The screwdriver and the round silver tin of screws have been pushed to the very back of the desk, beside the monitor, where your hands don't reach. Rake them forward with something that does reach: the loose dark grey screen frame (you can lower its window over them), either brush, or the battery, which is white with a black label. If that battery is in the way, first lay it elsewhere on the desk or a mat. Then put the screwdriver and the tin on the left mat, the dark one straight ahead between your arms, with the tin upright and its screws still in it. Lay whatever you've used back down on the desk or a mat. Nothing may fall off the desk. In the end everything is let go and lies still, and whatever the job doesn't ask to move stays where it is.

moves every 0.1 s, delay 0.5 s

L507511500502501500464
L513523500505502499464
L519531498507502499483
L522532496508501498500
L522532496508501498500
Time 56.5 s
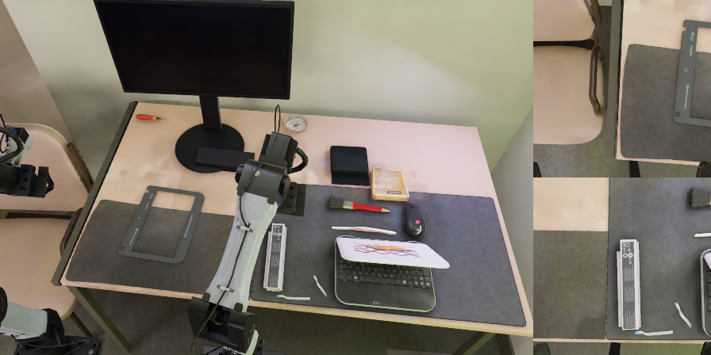C551 R504696389504589546599501489092 L363693401501586550600502495092

L514522497505499498500
L513523498505499499500
L516525501508499499500
L519532498508500498500
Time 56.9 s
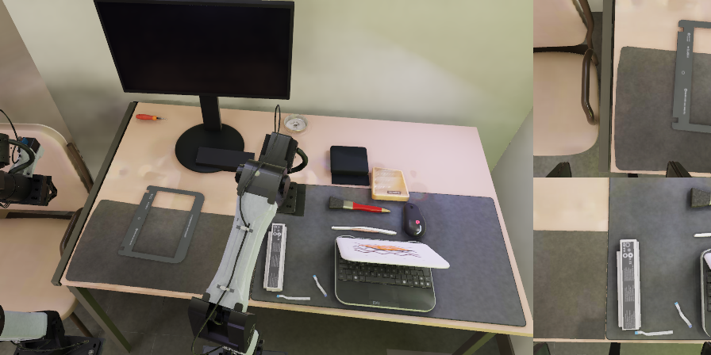C551 R504696389504589546599501489092 L368702402503583555600502491057

L512523497505499498500
L512523498505498499500
L516526501507499499500
L519533499508500499500
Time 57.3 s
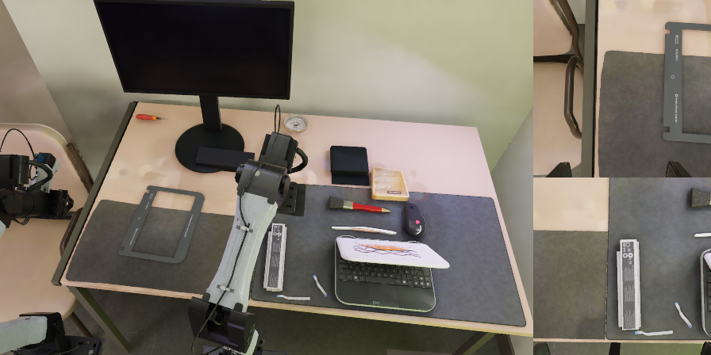C551 R504696389504589546599501489092 L374712402506579561599501489057

L511525498505498499500
L511524498505498499500
L514525501508499498500
L517533499508500498500
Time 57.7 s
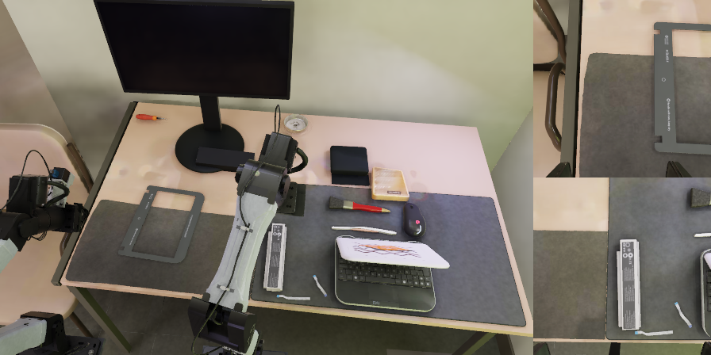C551 R504696389504589546599501489092 L380722401509574567599500486057

L510525498504498499500
L509523499504498500500
L510518502506498499500
L510522500505499500500
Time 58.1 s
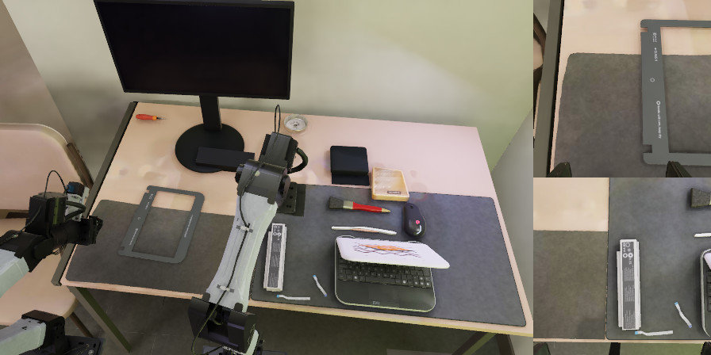C551 R504696389504589546599501489092 L387732401512568572599500484057

L507521499503498500500
L506517500503498500500
L503511500503498500500
L502508500502498500500
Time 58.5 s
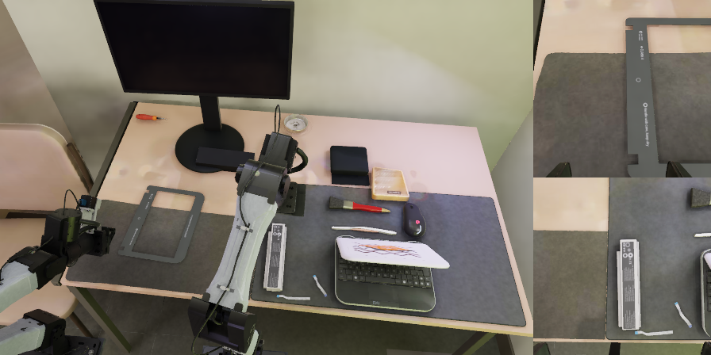C551 R504696389504589546599501489092 L392741401515562577598500482057

L502507500
L503506501503498500500
L503506501503499500500
L502507500
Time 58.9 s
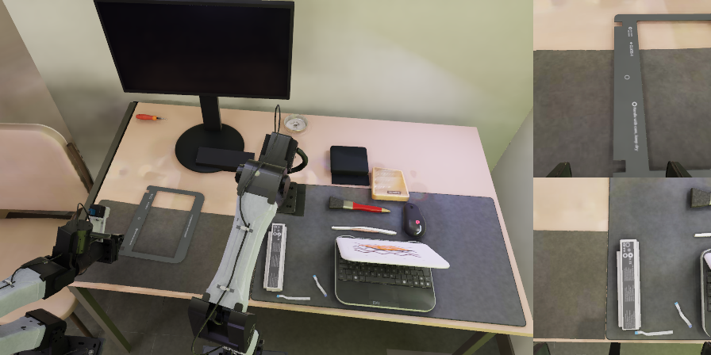C551 R504696389504589546599501489092 L396748401516559579598500480057

L503507500502499500500
L502504501
L500502500
hold
